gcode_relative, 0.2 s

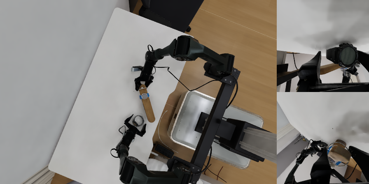R 360 -52 68, -4 79 -62, -63 -50 -60, 68. L 293 161 24, -15 -74 -66, 96 -27 8, 99. Camera 343 37 1107, 2 -5 -100, -92 -38 0

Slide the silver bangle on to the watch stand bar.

T1 G91 G1 X0.0 Y0.0 Z0.0 A0.0 B0.0 C0.0 S27.2
T2 G91 G1 X0.1 Y0.4 Z0.5 A0.0 B0.0 C0.0 S99.5
